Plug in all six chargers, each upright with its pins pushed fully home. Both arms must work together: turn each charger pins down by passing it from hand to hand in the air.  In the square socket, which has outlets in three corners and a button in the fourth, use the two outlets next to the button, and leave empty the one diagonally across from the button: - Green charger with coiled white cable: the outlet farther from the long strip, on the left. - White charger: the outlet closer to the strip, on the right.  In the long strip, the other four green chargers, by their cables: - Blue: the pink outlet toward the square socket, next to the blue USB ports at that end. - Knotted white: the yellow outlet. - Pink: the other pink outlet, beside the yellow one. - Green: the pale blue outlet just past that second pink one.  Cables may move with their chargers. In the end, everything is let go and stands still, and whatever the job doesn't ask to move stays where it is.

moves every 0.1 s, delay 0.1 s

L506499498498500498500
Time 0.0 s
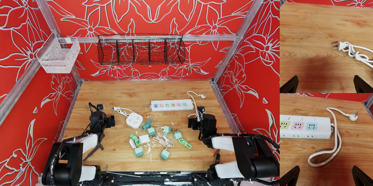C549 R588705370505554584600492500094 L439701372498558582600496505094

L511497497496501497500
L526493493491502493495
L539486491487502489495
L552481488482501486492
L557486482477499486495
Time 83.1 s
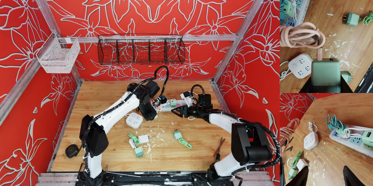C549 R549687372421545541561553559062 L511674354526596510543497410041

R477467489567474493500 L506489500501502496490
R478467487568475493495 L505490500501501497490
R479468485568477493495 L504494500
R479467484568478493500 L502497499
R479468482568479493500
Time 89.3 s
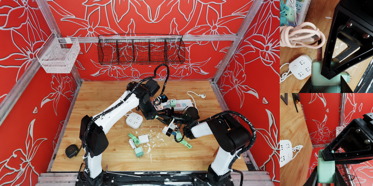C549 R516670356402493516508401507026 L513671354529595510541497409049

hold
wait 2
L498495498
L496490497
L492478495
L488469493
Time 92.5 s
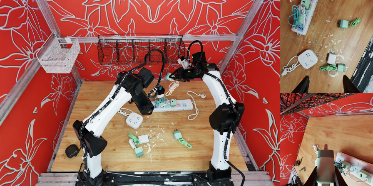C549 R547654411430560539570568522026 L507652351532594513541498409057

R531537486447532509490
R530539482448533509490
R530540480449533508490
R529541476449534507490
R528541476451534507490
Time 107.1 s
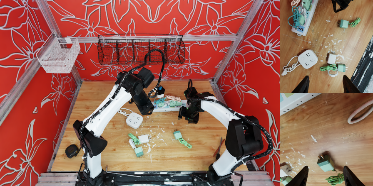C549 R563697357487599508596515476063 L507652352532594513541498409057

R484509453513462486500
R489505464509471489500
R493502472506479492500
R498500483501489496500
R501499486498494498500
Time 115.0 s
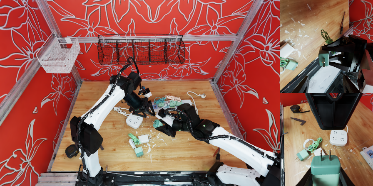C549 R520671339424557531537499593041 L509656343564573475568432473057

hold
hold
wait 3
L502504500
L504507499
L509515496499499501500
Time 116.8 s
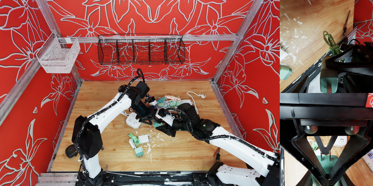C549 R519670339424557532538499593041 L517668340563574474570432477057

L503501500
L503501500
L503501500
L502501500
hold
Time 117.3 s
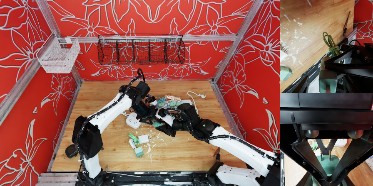C549 R520670339424557531538499593041 L518668340563574475570433477057

hold
hold
hold
hold
hold
L500500499500500500460
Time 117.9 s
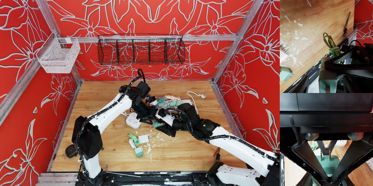C549 R520670339424557532538499593041 L518669340562574476570433476057

L500500499500500500460
L500500499500500500461
L499502501500500501474
L499502501500500501474
L499502500500500501474
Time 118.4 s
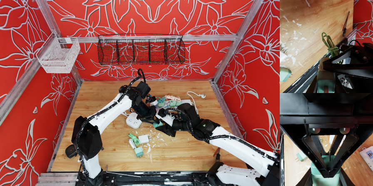C549 R520670339424557531537499593041 L519668340563574476570432476026

L499502501
L499502500
L499502500
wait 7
R500500500500500500517
R500500500500500500517
R500500500500500500516
L502497499
L504495500500501496490
L504495500500501496490
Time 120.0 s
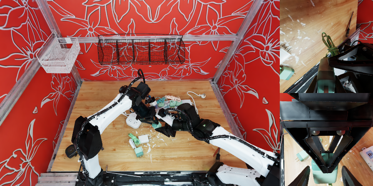C549 R520670339424557531537499593057 L517670340560576477572435476026

R504497499 L504495500500501496490
R509495497 L504495500500501497490
R519487492 L503496500500501497490
R528481488 L503496500
R530477490507499500500 L502493504497498497490
R528477492513498500500 L501490507495495497490
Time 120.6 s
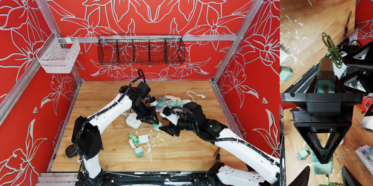C549 R525664338424554536540496592057 L518669339562575476571434476026

R520480502525497500500 L501482515488489494490
R513483513534497500500 L499474524482483493490
R506486522541497500500 L498468531474478491490
R502482529547499501500 L498467532469476490490
R501475532548500503500 L499466530466475489490
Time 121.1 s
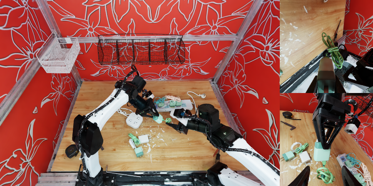C549 R532654341422537550539466585057 L518660347573564477565424496026

R501469531548500504500 L500465528464475489490
R501470524540501504500 L501466526466477489490
R500477516531500503500 L502467527469478489490
R499485507520499502500 L502475522475483492490
R500493504512499501500 L503481518481487493490
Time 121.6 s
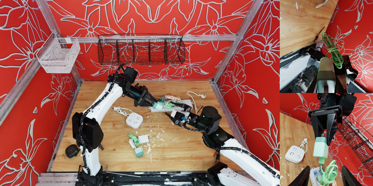C549 R532646351421508561541433561057 L517648358587546481550423541026

R500501502506499500500 L503488512487492496490
R500507502 L502493509492495497490
R500511502 L501496506494497498490
R501512502 L500498506496498499490
R501511502 L500499505497499499490
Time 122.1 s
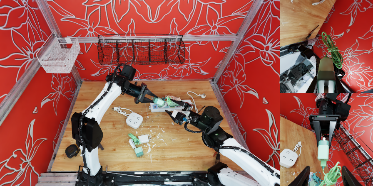C549 R532643351420501561541428556057 L518644360590541483543427553026

R500506501 L500499505
L500500505
L500500503
hold
hold
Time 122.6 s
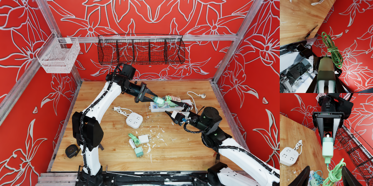C549 R532645352421502561541428556057 L518644362590540483542428555026

hold
hold
hold
hold
hold
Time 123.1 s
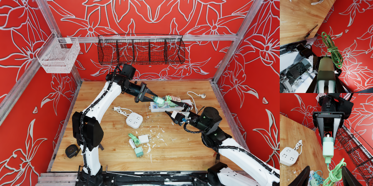C549 R532645352421502561541428556057 L518644362590540483542428555026

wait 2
R498500502
R496499504501500501500
R490497509502499502500
R486492513503499503500
R482489514503499504500
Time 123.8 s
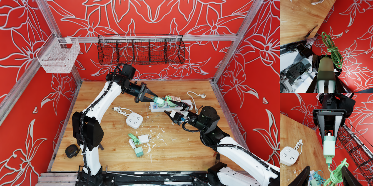C549 R531647354420504560540428557057 L518644361590540483542428556026

R480482514505500504500
R482475513506500505500
R484474513506501505500
R488477510505502505500
R491480507504501504500
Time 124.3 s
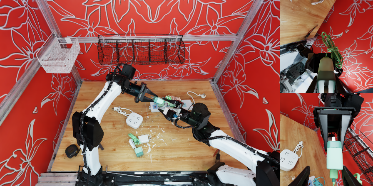C549 R524649358419503559539428558057 L518644361590540483542428556026

R495481505503501504500
R497481504503501504500
R498482503503501504500
R498483502503501503500
R498484502502501503500
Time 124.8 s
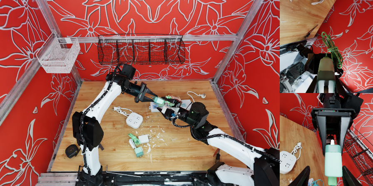C549 R522648359419502559539428557057 L518644361590540483542428556026

R498484502502501503500
R498487501502501503500
R499493501
R500497500
hold
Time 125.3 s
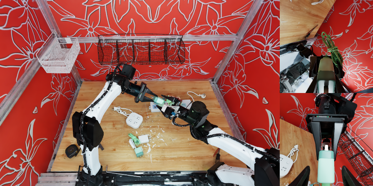C549 R522644360420499560542428555057 L518644361590540483542428556026

hold
hold
R500499500500499500460
R500499500500499500460
R500500500500499500461
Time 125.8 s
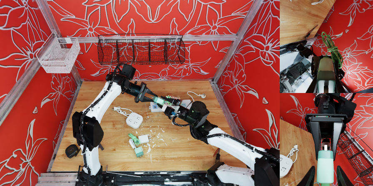C549 R522644360420499560542428555032 L518644361590540483542428555026

R500500500500500500475
R500500501500500500475
R501500501500500500475
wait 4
L500501500500499501517
L500501500500499501517
L500501500500499501515
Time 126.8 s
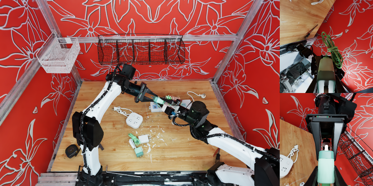C549 R522644360420499559542428555026 L518644362590539483542428555034

hold
R500498499
hold
L495499501
L490498502
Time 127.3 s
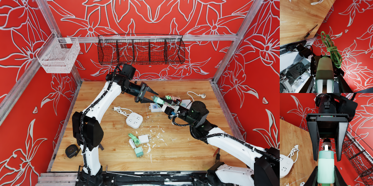C549 R522644360420499559542428555026 L518644362590539483542428556042

L479494502
L469490503501500502500
R503500501496501500490 L466499495503501507500
R506501502492502501490 L469514484503502512500
R514503507480504502490 L478538467504503522505
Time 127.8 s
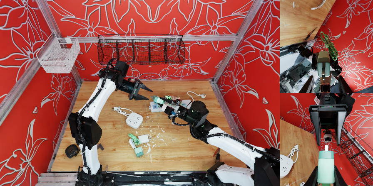C549 R522644360420499560542429556026 L509641364590542487542427554042

R523506510471506504490 L482550456508502529505
R530510514460509506490 L484553448512502533505
R532517513453511507490 L487553450516503535500
R532526512447512508490 L486555458518501536500
R533532510444514509490 L485560465518499537500
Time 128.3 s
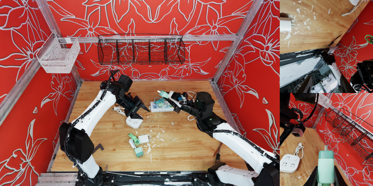C549 R531641366426514566554455571026 L504659344569571487568443546048

R533538509442516511490 L484562468518497537506
R532543509441517512490 L483560470518496537506
R531546507441519513490 L482558471519495536506
R531544505442521514490 L481557472520495536500
R531542503444523515490 L481553475519494534500
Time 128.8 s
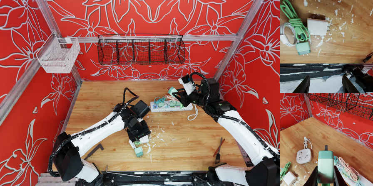C549 R545646374437543565575509566026 L501684323530595498590472532055

R531541501445524516490 L481548478519494532500
R530543500446525516490 L483537488516493526500
R529543499447526517490 L483530494513493521500
R528543498448528517490 L484517502510493514500
R527542496449529517490 L485509506508495510500
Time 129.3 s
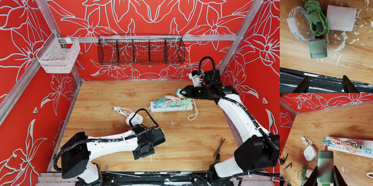C549 R558655381447567553584551519026 L499699312501599514595495530056

R527542496450530517490 L486505506506497508500
R526542495450531517490 L487505504504498508500
R525543494450531517490 L487505502503499508500
R524543493451532517490 L487506502502500508500
R523543492451533517490 L488505500501500507500
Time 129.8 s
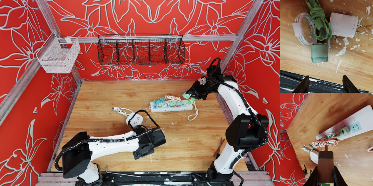C549 R570667388452580535567560456026 L498699314498598518594495533056

R523542491451533516490 L490503500501500505500
R522541491451534516490 L493501499500500504500
R521541490451534516490 L496500499
R514539489454530515490
R508536489458526514490
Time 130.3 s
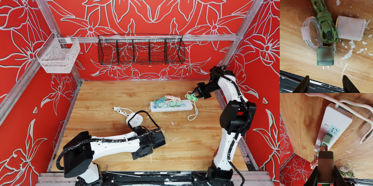C549 R583681395450585518529536411026 L495701314493598519594500533056

R496530490467518512490
R487525492474512510490
R482521493480507508490
R481519496484504507490 L502499500
R480517492486501506490
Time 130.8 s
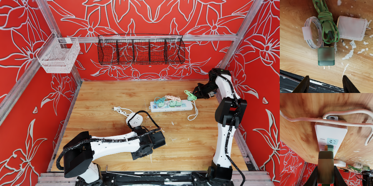C549 R586691402447584511506517402026 L495701314492598519594501533056

R480516488487499506490
R484512483487499505490
R488510481488499505490
R490509480488499505490
R490509480488498505490
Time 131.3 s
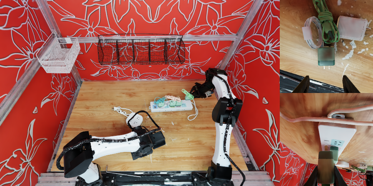C549 R583693404447584510504515401026 L495701314492598519594501533056

R490509480489498505490
R490509480489498505490
R491509481489498504490
R492509483490498503490
R495507487493498502490
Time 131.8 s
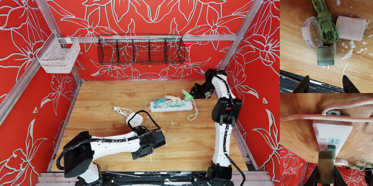C549 R581694402444583506504510401026 L495700314492598519594501533056

R497503492497499501490
R500499496
R501497499
R501493503
R501493503
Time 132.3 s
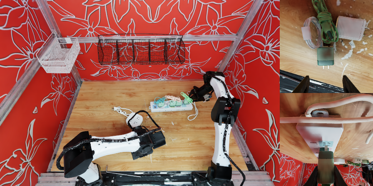C549 R580697399443582499505503400026 L495700314493598519594501533056

R501493503
R501493503
R501493502
R501493502
R501493502
R501495501
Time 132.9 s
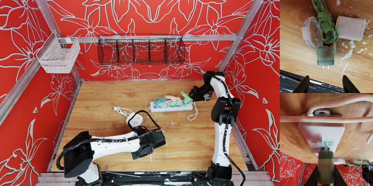C549 R580696399443582501505504400025 L495700314493598519594501533056

R501498501
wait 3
R500500501
R500501500
R498504500
R496507500500501498490
R495510499
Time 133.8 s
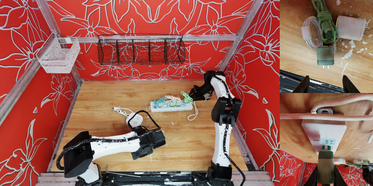C549 R580695400443582502505507400025 L496700314493598519594501533056

R494513499
R496512499499501498490
R498513499
R499512498
R499510499
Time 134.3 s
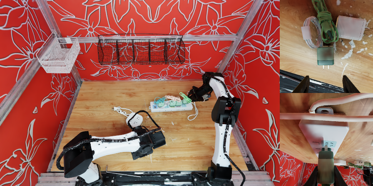C549 R578697400443582503505508400025 L496700314493598519594501533056

R499510498
R499509498498501498490
R499508497498501498490
R499507497498501498490
R499506497498500498490
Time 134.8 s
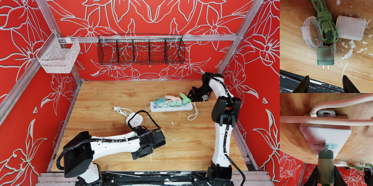C549 R578699400443582504505509400025 L496700314493598519594501533056

R500506497497500498490
R500506497497500498490
R500506497497501498490
R500505497
R500504497
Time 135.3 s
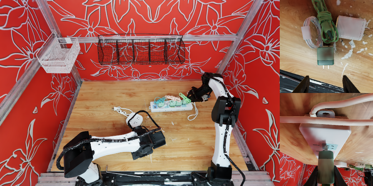C549 R578699400445583504505508400025 L496700314493598519594501533056

R500503498
R500503498
R500503498
R500502498
R500502498
R500502498
R500502499
R500502499
R500502499
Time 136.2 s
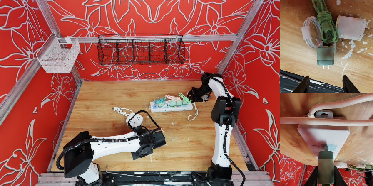C549 R578699400445584504504507400025 L496700314493598519594501533056

R500502499
R500502500
R500502500
R500502500
R500503498
R500504496
R500504495
R499504496
R499504498
R498504498
R498505498
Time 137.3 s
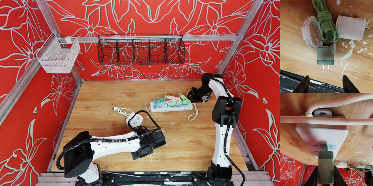C549 R578699399445583504504508400025 L496700314493598519594501533056

R497505497
R496505497
R495505497
R494505497
R494505497
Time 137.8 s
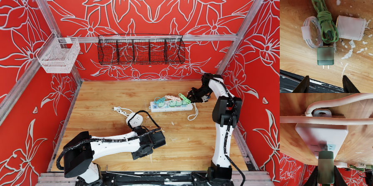C549 R578699399445583505504508400025 L496700314493598519594501533056

R494505496
R494505497
R495505497
R495505497
R495505497
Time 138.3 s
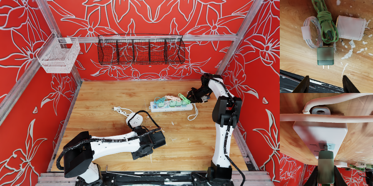C549 R577699399444583505503508400025 L496700314493598519594501533056

R495505497
R495505497
R495505497
R496505498
R496505498
R497505498
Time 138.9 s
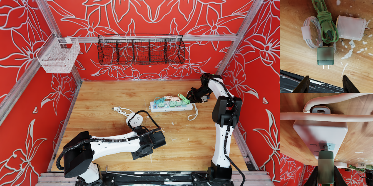C549 R577699399445584505503508400025 L496700314493598519594501533056

R497505498
R497505498
R497505498
R497505498
R497505498
R497505498
R497505498
R496505498
R495505499
R495505499
R495505499
R494505500
R493505500
R494505500
R494505500
R494505500
R494505500
R494505500
R494505500
R494505500
R494505500
R494505500
R494505500
R494505500
R494505500
R494505500
R501498501
R508490501
R507484502
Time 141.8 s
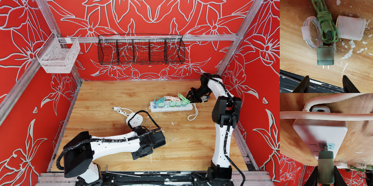C549 R577699398446584504504507400025 L496700314493598519594501533056

R505478503
R504474503502499502490
R503473503503499503490
R503481503503500503490
R503489503502500503490
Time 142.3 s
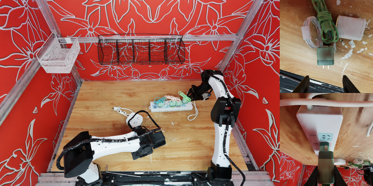C549 R577693398447585501505504400025 L496700314493598519594501533056

R504493504502500503490
R504493506503500503490
R505496508504500502490
R506498509505500502490
R507503508504500502490
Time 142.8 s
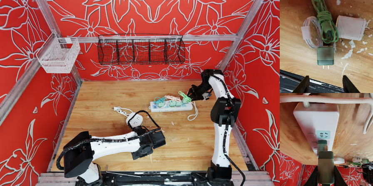C549 R576692397447585500505503400025 L496700314493598519594501533056

R509508508504500502490
R510510508503501502490
R510510507503501502490
R508506508504501503490
R508503507504501502490
